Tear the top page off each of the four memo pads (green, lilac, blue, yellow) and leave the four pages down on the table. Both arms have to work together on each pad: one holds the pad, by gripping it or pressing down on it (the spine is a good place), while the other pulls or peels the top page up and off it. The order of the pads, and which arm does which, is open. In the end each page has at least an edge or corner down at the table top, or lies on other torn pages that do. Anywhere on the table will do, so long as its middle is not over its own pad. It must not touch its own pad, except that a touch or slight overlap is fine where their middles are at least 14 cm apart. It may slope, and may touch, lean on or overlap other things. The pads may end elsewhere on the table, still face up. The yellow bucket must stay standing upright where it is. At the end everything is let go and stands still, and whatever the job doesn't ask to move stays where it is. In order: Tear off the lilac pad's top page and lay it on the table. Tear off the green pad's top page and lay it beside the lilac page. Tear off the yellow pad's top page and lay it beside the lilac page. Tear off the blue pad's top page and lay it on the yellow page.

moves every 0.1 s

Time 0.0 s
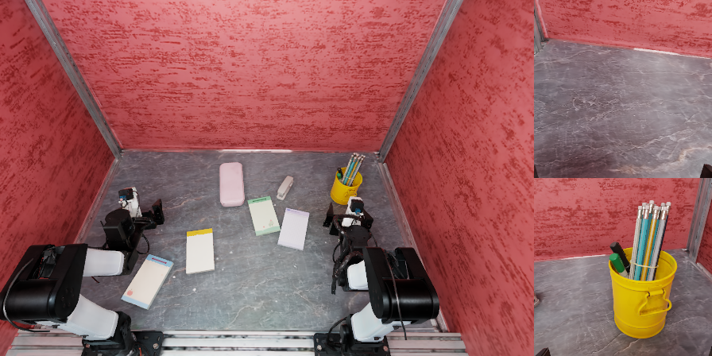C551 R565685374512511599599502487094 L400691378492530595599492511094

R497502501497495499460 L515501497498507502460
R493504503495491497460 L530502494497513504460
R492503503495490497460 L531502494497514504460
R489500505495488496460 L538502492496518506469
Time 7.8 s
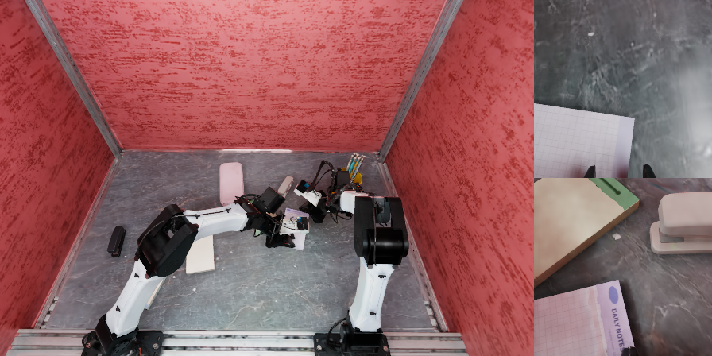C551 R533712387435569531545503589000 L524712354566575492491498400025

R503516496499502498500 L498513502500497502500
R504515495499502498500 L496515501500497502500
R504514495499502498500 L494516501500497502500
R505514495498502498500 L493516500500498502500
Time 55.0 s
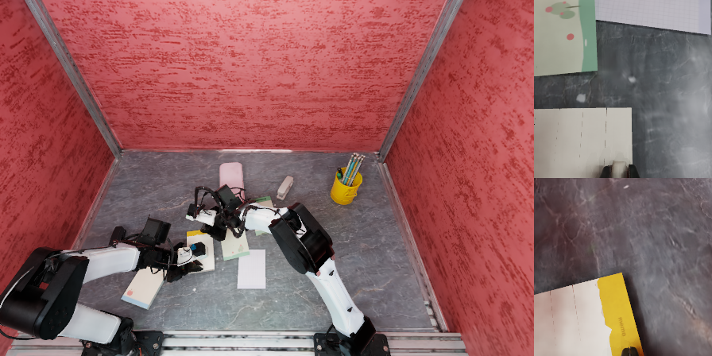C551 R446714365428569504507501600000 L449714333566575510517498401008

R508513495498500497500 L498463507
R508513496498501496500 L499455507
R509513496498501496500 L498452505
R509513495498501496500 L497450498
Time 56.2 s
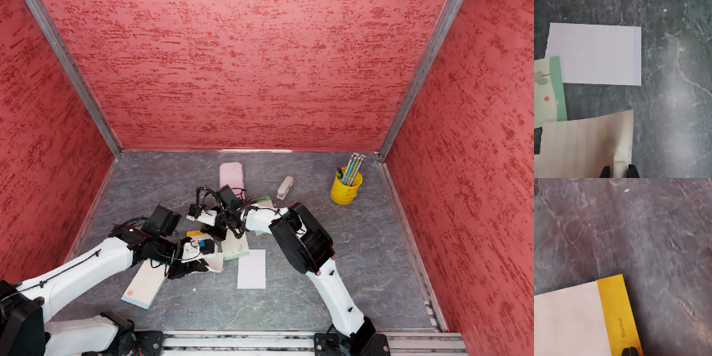C551 R446714365426568504507501600000 L460694323564577498503496400008

R501491495498501495500 L535504485503505497492
R498477492498502495500 L532509486503504497492
R496465489498502496500 L530513485503503497492
R492460478499501497500 L526516484504502496492
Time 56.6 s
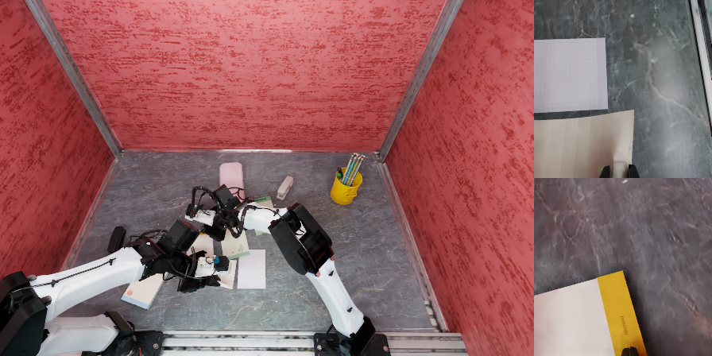C551 R446714364432573504510503599000 L468700315562578492495495400008

R487456468 L523517484504501495492
R482452465 L520517486504500495492
R483450478504500506500 L518507495505499494492
R483450486505501508500 L518502499505499494492
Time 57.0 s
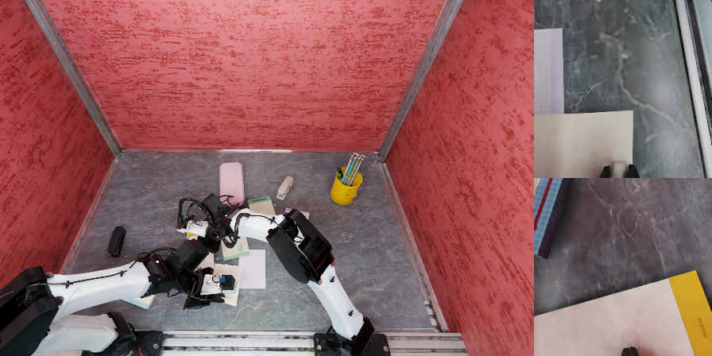C551 R444713352438578500509507599000 L470709308561579491492494400008

R484452491506502509500 L517500501505499493492
R483454490506501509500 L515503497504499494492
R480452489507500510500 L513503497504499495492
R479450492507499512500 L513499499504499495492
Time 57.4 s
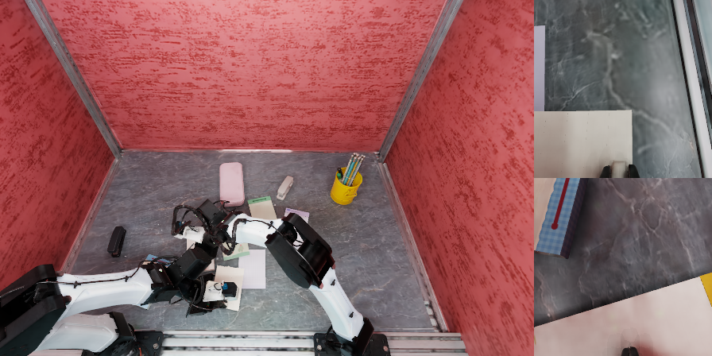C551 R443714347440580500511508599000 L472713305561579491492495400008

R481449496507500512500 L514496501504499494492
R481449500507500513500 L513496501503499494492
R480449500508500513500 L512498500503500495492
R480448499508499513500 L512498500503500495492
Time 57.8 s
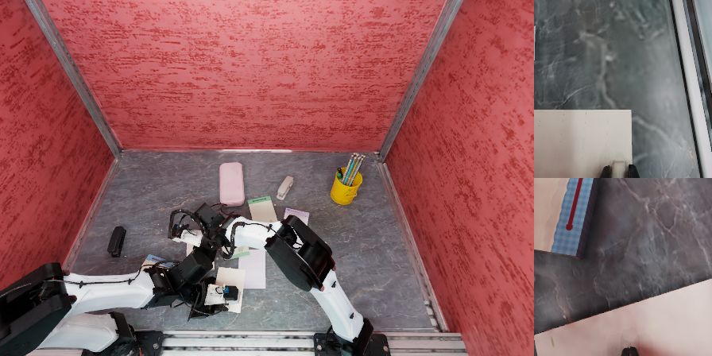C551 R443714344441581501513508599000 L473715303562578492492496400008

R479448498508499513500 L512497500503500495492
R480448501508499514500 L511494501503500495492
R482449504508499514500 L510492503502500495492
R483450507508499514500 L510491504502500495492
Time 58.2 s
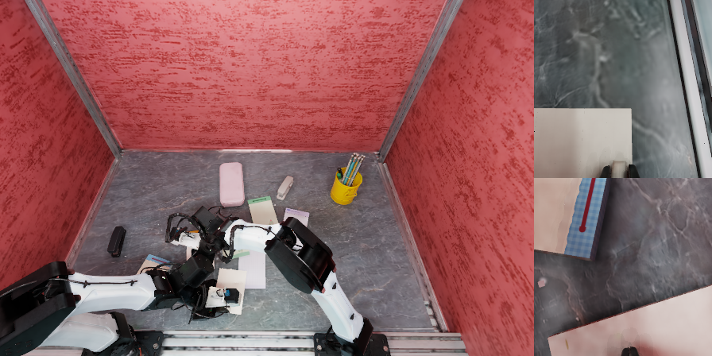C551 R442714342442581501513508599000 L473716303562578492491497400008

R482449507508498514500 L509491504502500495492
R482449507508498514500 L509491504502500495492
R482449507507498514500 L509491504502500495492
R483452507507498513500 L508492503502500496492
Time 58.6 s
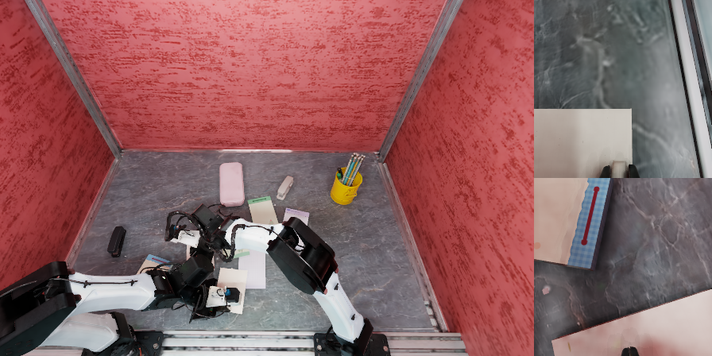C551 R441709343438578504513505599000 L474715303563577493492498400008

R486462504505498510500 L506493502501500497492
R490477502503498507500 L505494501
R494490500501499503500 L504495501
R497498499 L503496500
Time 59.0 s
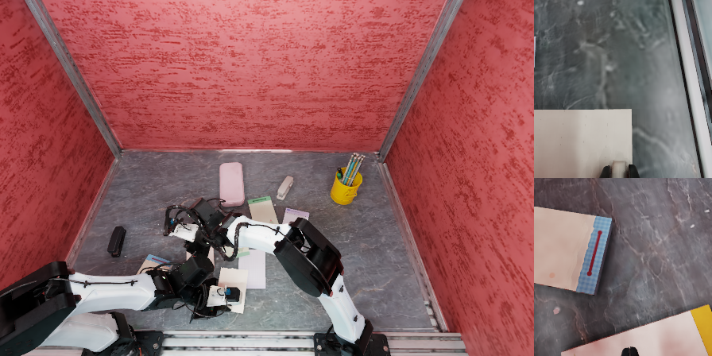C551 R438701344432573506512502599000 L475715303564577493492498400008

L503496501
L503496501
R501503499 L503496501
R501504499 L502497500
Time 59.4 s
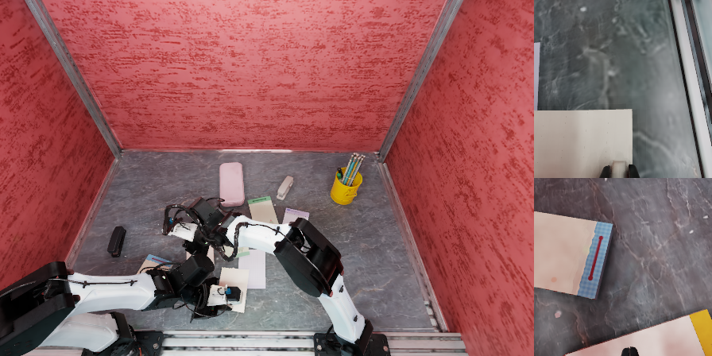C551 R437700344432573506511502599000 L475714304565576494492499400008

R502504499
R502504499
R502504499
R502504499
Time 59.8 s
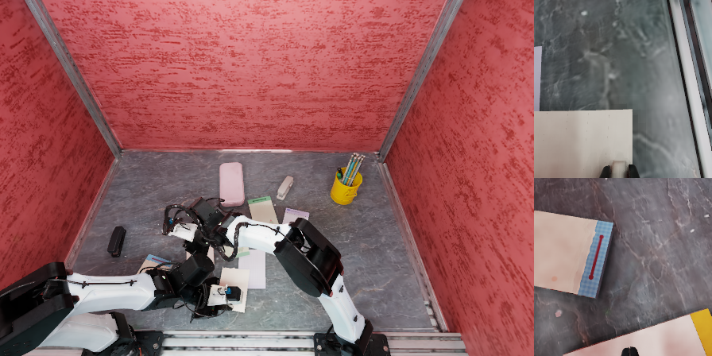C551 R437700344432573506511502599000 L476714304565576494492499400008

R501503499
R501503500
R501503500
R501503500
R500502500
R500502500
R500502500500500500524 L493488502500498501516
R500502500500500500524 L488473505500496501516
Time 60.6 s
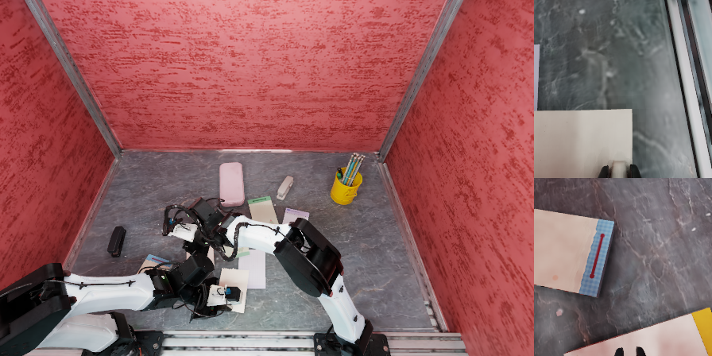C551 R437701344432573506511502599015 L475712303565576494492499400016

R500502500500500500516 L489473506500496501513
R501502501 L479476506499495503500
R500502500 L467485502497495506500
R500502500 L465490500497496507500
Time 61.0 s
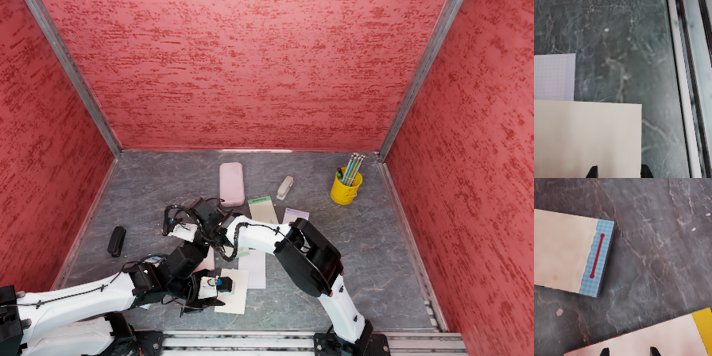C551 R437701344432573506511502599023 L470701306567575499498501400022

R501502500 L462493497498497506500
R501502500 L458499494497498506500
R500502500 L454503493497498506500
R500502500 L451507492497499506500
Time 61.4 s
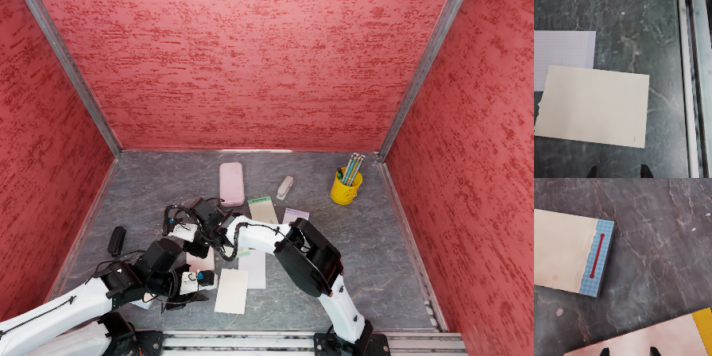C551 R437701344432573506511502599023 L459696308566575505505502400022

R500502500 L449512489496500507500
R501502500 L450515488495501507500
R501502500 L452515490495502506500
R501502500 L454514494495503505500
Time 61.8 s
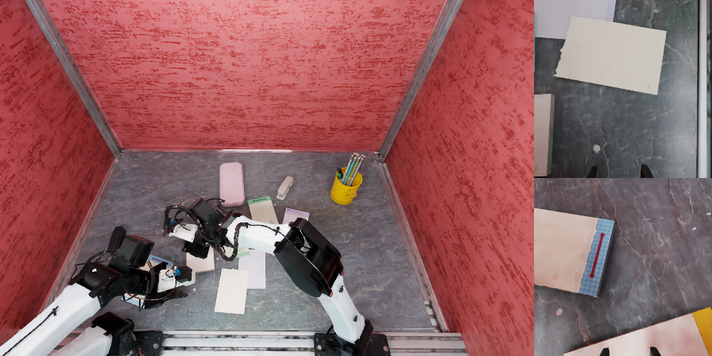C551 R438701344432573506511502599023 L444697310562578510513502401022

L458510498496504503500
L463505503497506502500
L466501509499507500500
L469499512501507500500
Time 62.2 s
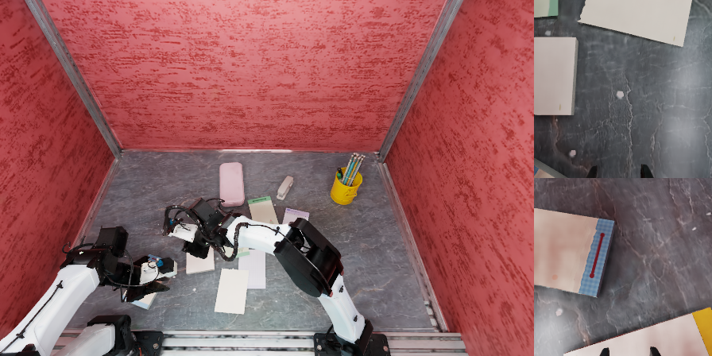C551 R438701344432573506511502599023 L430699315558581510518499402022

L470500515501506500500
L471500517501505500500
L471500519500503500500
R507496488 L470502520499502500500
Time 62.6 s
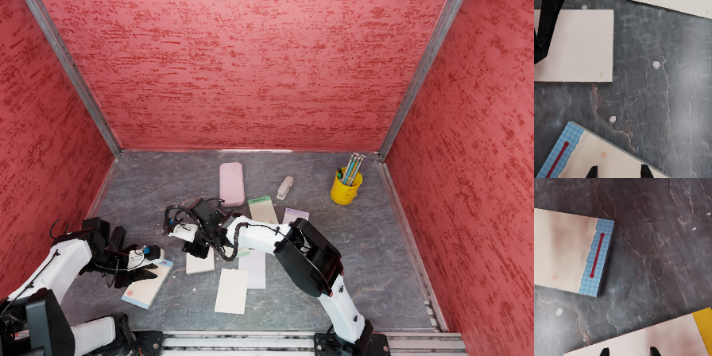C551 R438701344432573506511502599023 L420699324558581511518500402022

R515492476 L470503519498501501500
R521485466500501499500 L470503518497500502500
R514469463502501502500 L469504518497499502500
R506459465504502505500 L468504519496499502500
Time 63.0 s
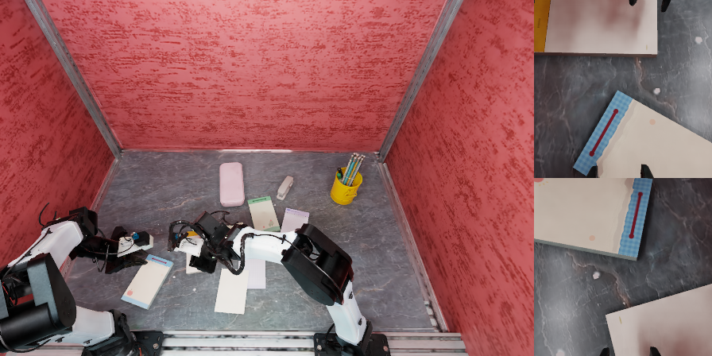C551 R445703332436577502509505599023 L410699334556581514521503402022

R505464466504503505500 L468506518495498501500
R495478467503504503500 L479505508495500501500
R484487469502504502500 L491505496495501500500
R476491472502505502500 L499505489495502499500
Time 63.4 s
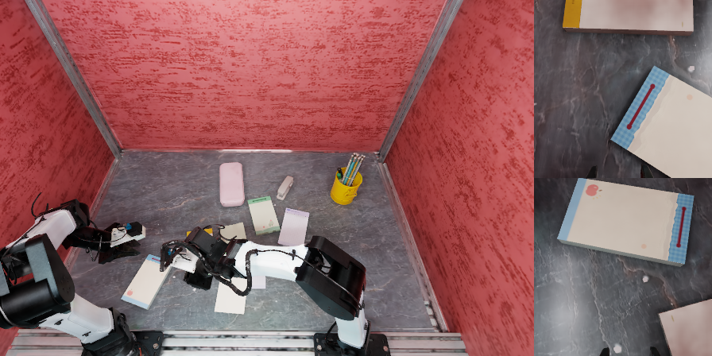C551 R443699319434576503508504600023 L403699341555582516523504403022

R470494476502505501500 L500505488494501499500
R465498482502506501500 L500505488494501499500
R463500487502506501500 L500505488494501499500
R474500493502506501500 L501504489494500499500
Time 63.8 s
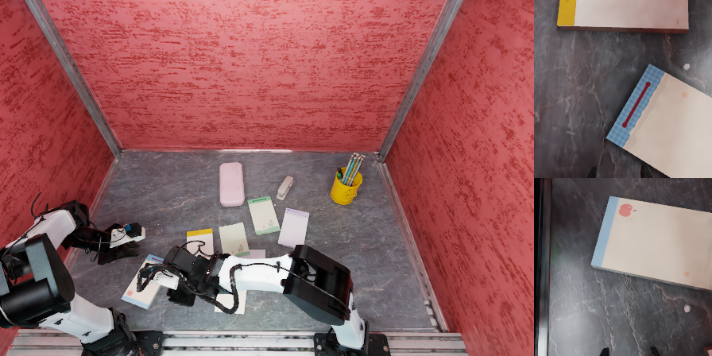C551 R433700309435576503509503600023 L403699339555582514522502402022

R478498495502506501500 L501504492496500499500
R479496497502505502500 L501502494
R478495497502504502500 L501502496
R481496496502504501500 L501502497
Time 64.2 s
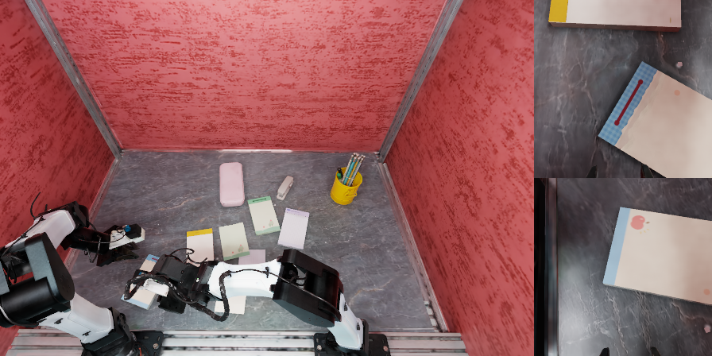C551 R428702306435576504511503599023 L403700338555583512522500402022

R484496497502503501500 L502502498
R486495498502503501500 L501502499
R488496499501503501500
R489497499501503500500
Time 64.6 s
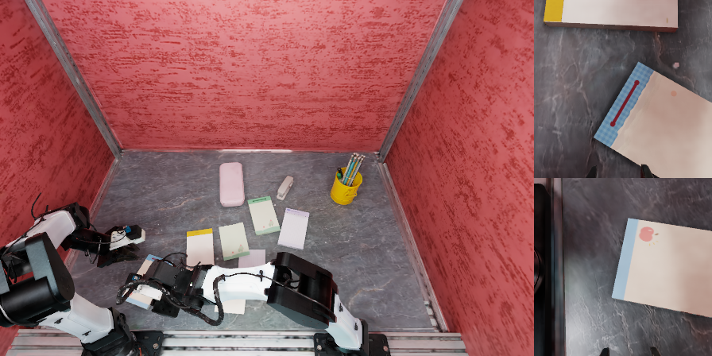C551 R425702305434575505511503599023 L403700337556582511522499402022

R489497498501503500500
R490497498502503500500
R493497499
R495497501
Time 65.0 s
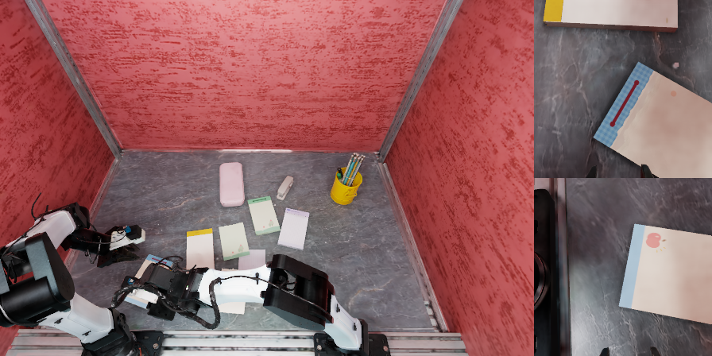C551 R423702303434575506512503599023 L403700337556582511522499402022

R496496503
R496496504
R496495503
R496495503
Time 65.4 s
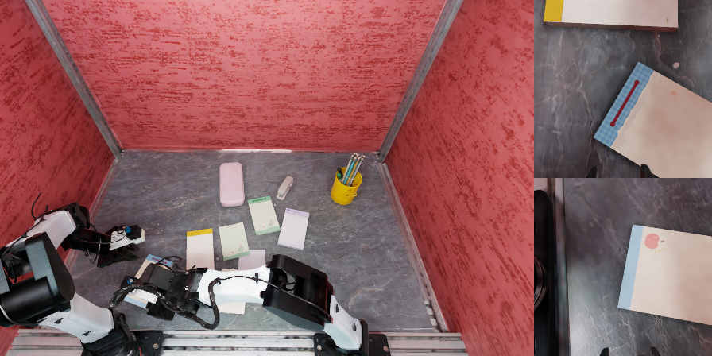C551 R422702304434575507513502599023 L403700338555582511522499402022

R497496502
hold
hold
R501502500
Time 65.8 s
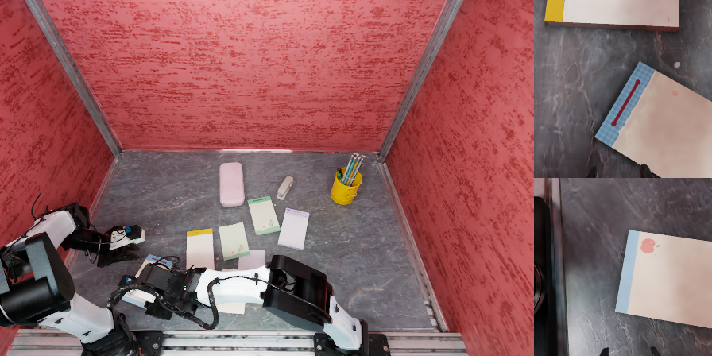C551 R422701304435575508514501599023 L403700338555582512522499402023

hold
hold
hold
hold
R489505501 L510508503500500500477
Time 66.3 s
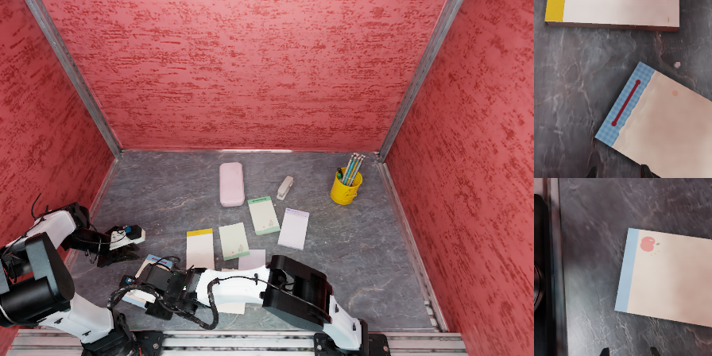C551 R422702304435575508514501599023 L403701338555583512522499402016

R478511502 L520516506500501500477
R471517502 L526522508500501500491
R475520501 L525521512
R485515500 L515514513502498500500
